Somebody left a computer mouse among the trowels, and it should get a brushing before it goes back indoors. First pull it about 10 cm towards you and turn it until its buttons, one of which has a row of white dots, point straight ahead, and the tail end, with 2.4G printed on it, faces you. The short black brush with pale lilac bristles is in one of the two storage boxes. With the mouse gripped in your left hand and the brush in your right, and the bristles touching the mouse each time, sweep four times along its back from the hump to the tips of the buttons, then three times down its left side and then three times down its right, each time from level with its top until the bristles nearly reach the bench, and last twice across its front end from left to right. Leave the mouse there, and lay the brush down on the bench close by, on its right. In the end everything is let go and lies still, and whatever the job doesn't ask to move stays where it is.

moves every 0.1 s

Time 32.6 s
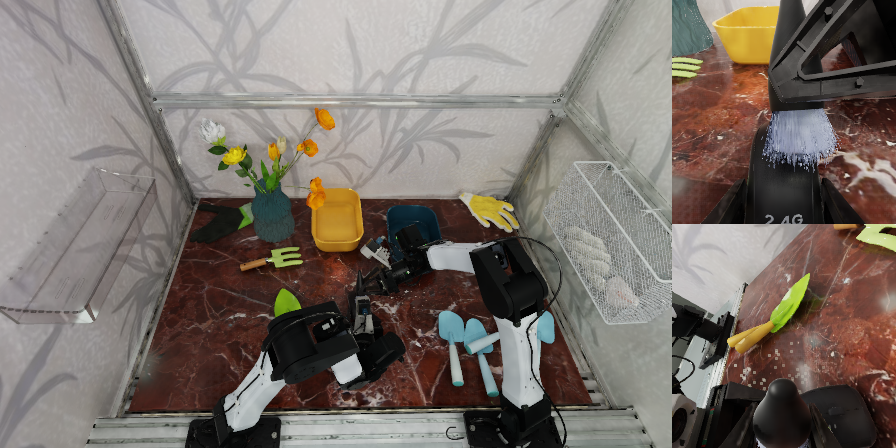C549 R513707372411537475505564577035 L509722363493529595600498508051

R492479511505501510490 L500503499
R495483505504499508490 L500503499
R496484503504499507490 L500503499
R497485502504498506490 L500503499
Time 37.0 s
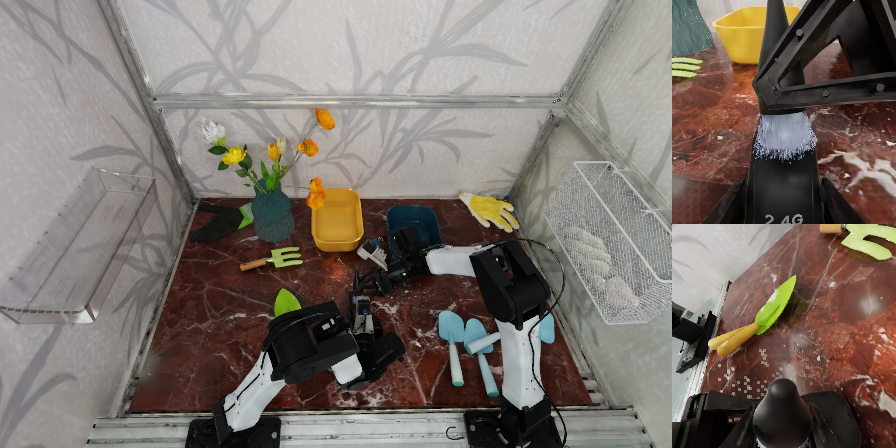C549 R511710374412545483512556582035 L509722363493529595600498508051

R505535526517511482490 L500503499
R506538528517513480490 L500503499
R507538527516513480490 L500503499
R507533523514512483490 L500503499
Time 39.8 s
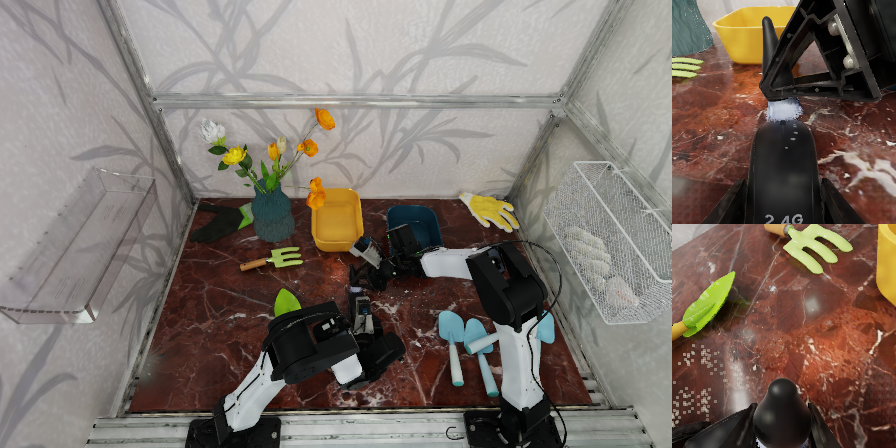C549 R509715384421560508530527591035 L509722363493529595600498508051

R502464491483488522490 L500503499
R506461474472485526490 L500503499
R511468461465484525490 L500503499
R507492452467486515490 L500503500
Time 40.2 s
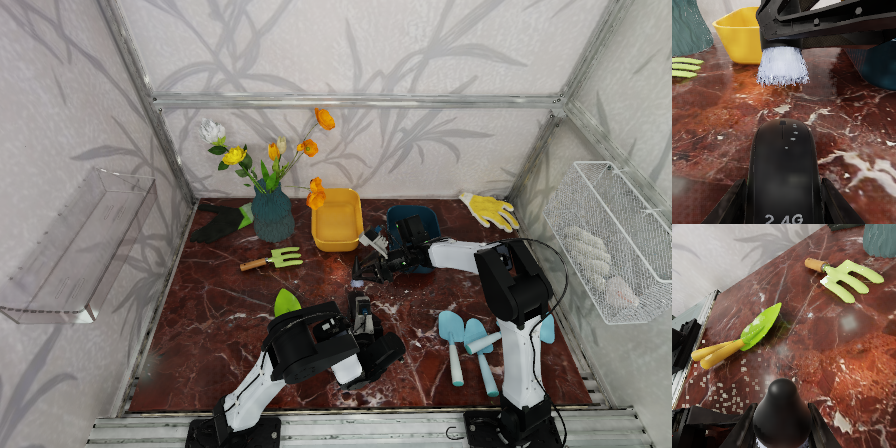C549 R511703381409540488510548587035 L509722363493529595600498508051

R501506453473489508490 L500503499
R499513465481493503490 L500503499
R500515476486496500490 L500504499
R500512487491498499490 L500503499
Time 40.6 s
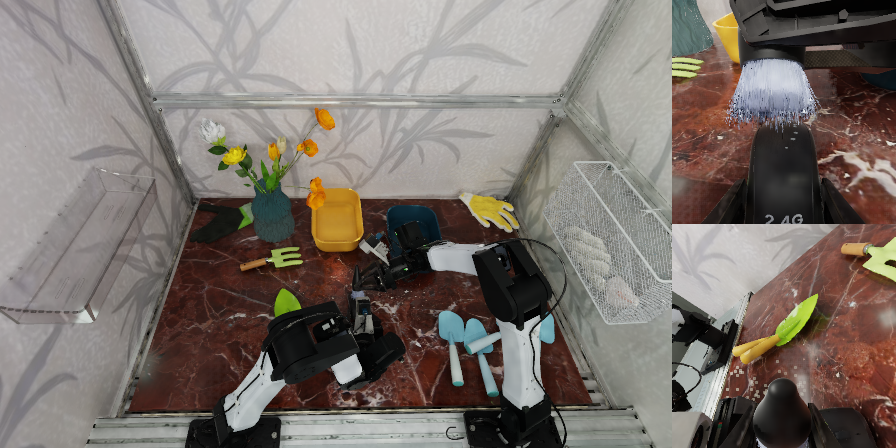C549 R511702372409533476501561579035 L509722363493529595600498508051

R502512492493500499490 L500503499
R502512494494500499490 L500503499
R501512494494500499490 L500503499
R501510496495500499490 L500503500
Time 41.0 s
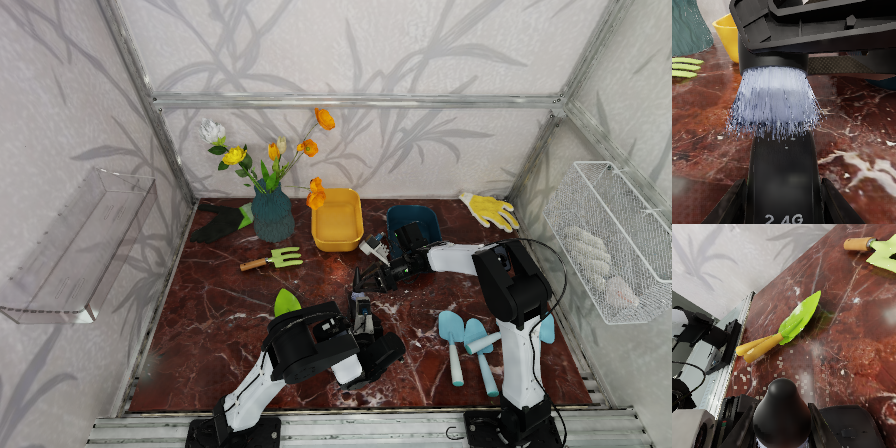C549 R511703371409532475501563578035 L509722363493529595600498508051

R501510497496500499490 L500503500
R500509498497500499490 L500503499
R500508498 L500504499
R500505499 L500504499
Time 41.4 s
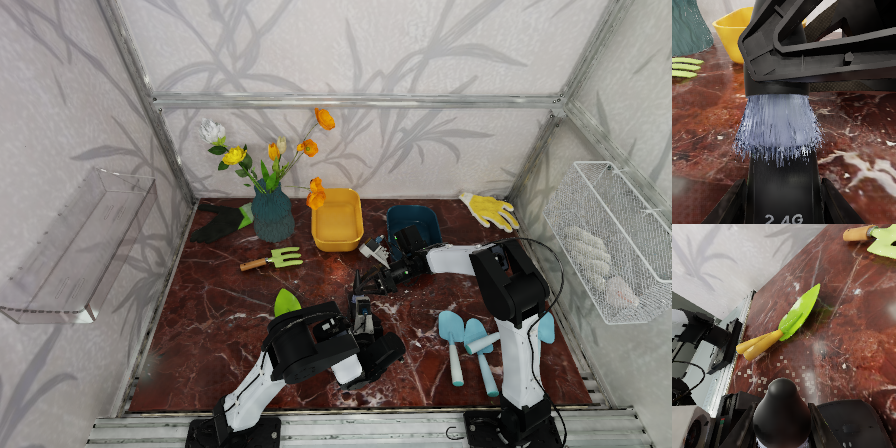C549 R511705370409532473501566575035 L509722363493529595600498508051

L500503499
L500503499
L500504499
R501517500503503491490 L500503499
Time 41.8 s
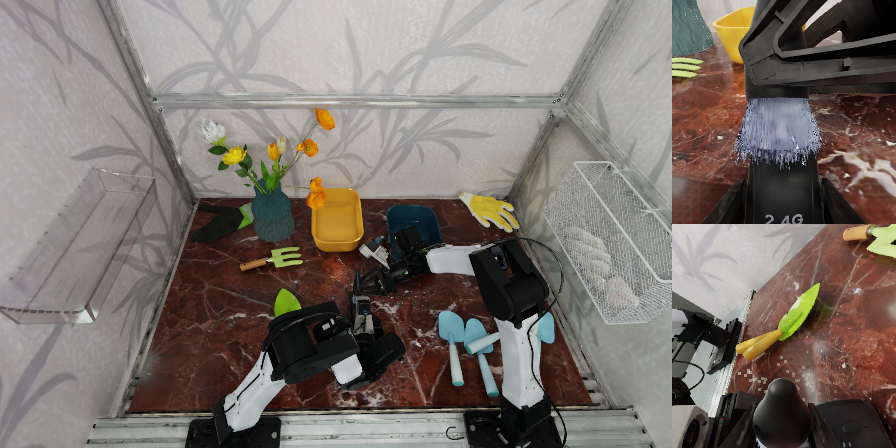C549 R511705370409532474501566575035 L509722363493529595600498508051

R502535500506506482490 L500503499
R503535505508507482490 L500503499
R503526513511507486490 L500503499
R505521522514508487490 L500503499
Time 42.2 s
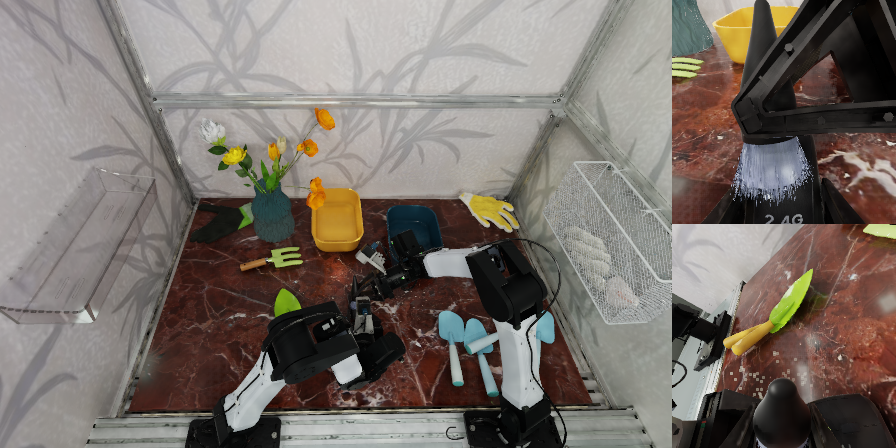C549 R510710369411539476506563578035 L509722363493529595600498508051

R506524527516510485490 L500503500
R507528532519512481490 L500503500
R508533536522514478490 L500503500
R510536539524516476490 L499503499
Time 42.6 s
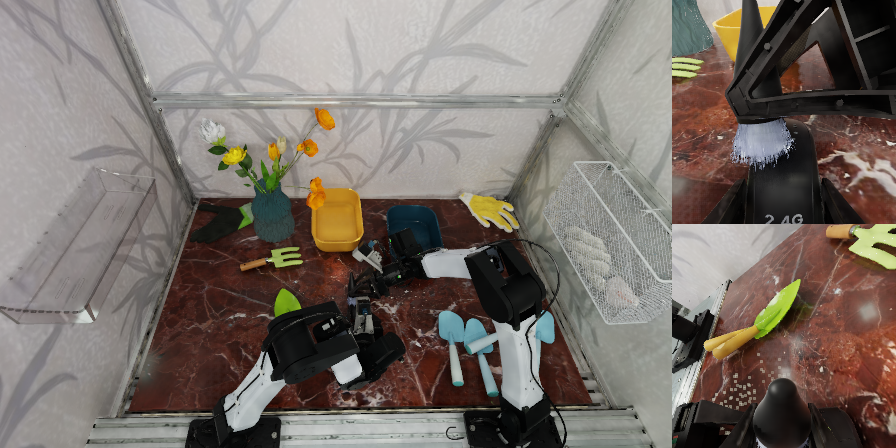C549 R508711374412544484510550586035 L509722363493529595600498508051

R513537539523518475490 L499503500
R514532536519517477490 L499503500
R514526530515515481490 L499503500
R507514524513510487490 L499503500
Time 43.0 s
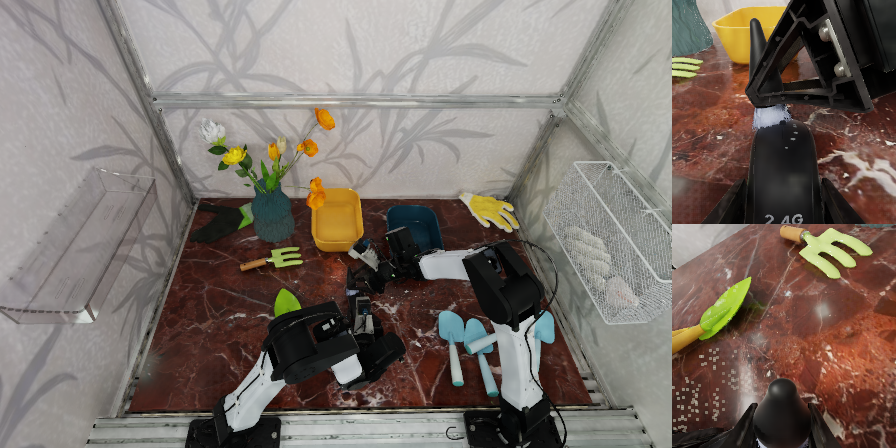C549 R508715382418557504526531592035 L509722363493529595600498508051

R500504519511506492490 L499503500
R503490511502501501490 L499503500
R508478507494497509490 L499503500
R505470501492494507490 L499503500
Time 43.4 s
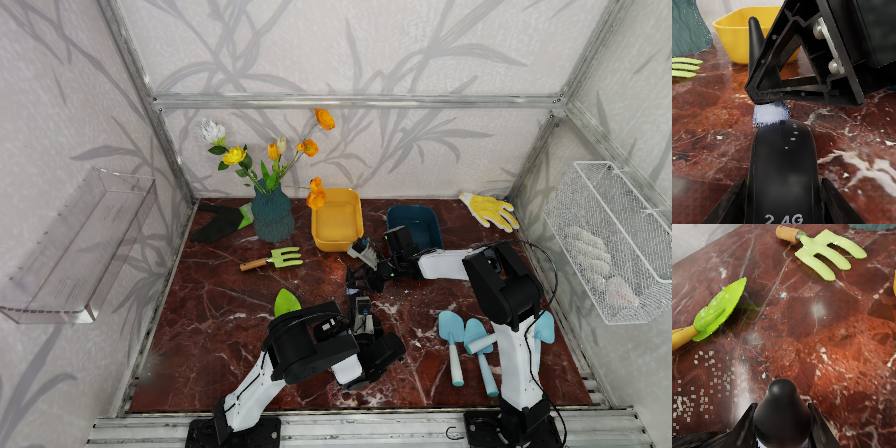C549 R508714383417556504525531592035 L509722363493529595600498508051

R501467497492493503490 L499503500
R490471485488487492490 L499503500
R482476474484481484490 L499503500
R474484463481475479490 L499503500
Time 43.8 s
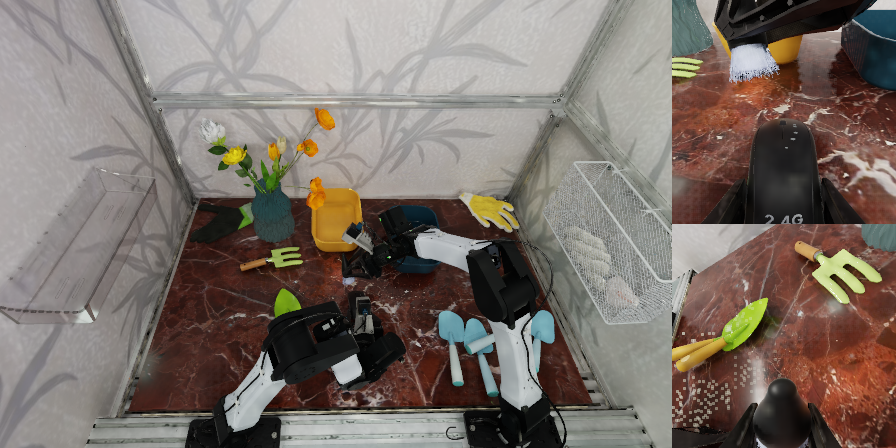C549 R502703384420559490515537591035 L509722363493529595600498508051

R475498450477473475490 L499503500
R491517451479480477490 L499503500
R505525458483488481490 L499503500
R525522473486497483490 L499503500
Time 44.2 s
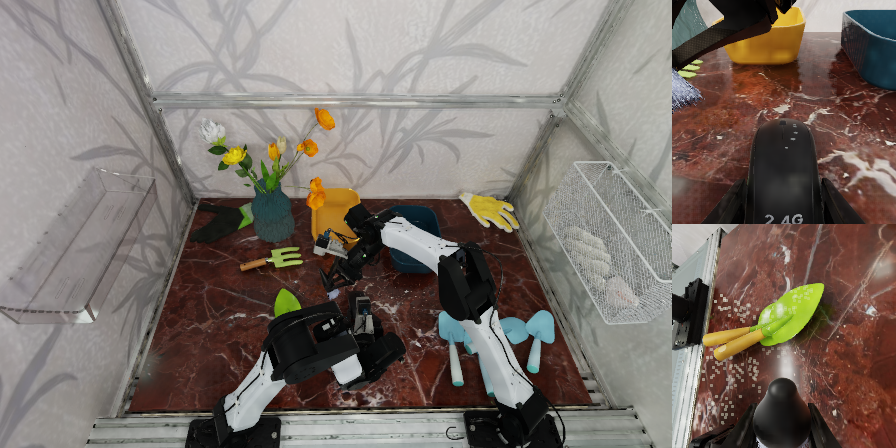C549 R492705372435566463503551586035 L509722363493529595600498508051

R532513493491502486490 L499503500
R527507501496502490490 L499503500
R521505503498502492490 L499503500
R515504502499501494490 L499503500
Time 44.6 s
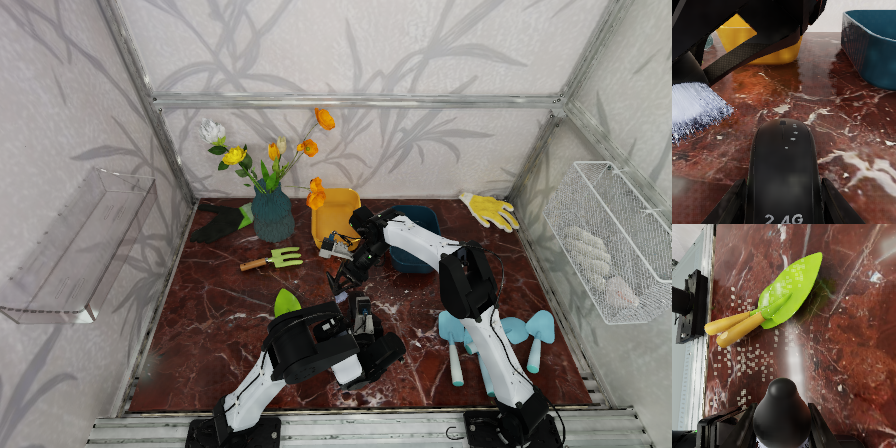C549 R497706372438568461508555583035 L509722363493529595600498508051

R511504500500500495490 L499503500
R510503501500500496490 L499503500
R509503501501500496490 L499503500
R508503501501500496490 L499503500
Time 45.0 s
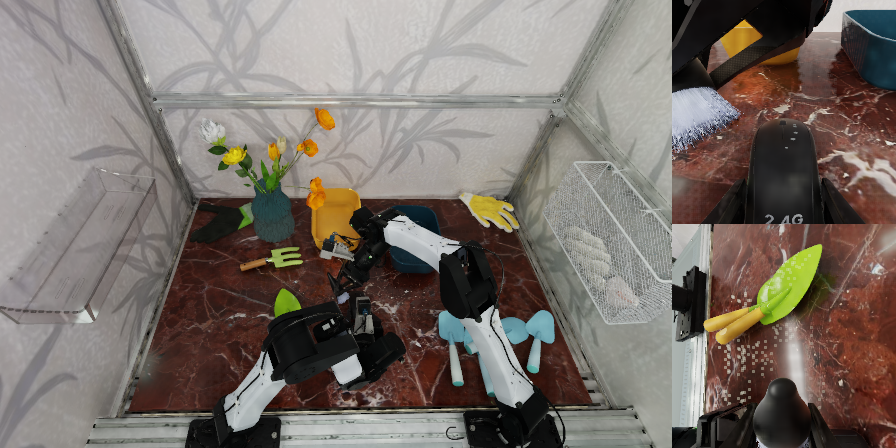C549 R498707371440569460509555583035 L509722363493529595600498508051

R507502502 L499503500
R504500501 L499503500
R502499501 L499503500
L499503500
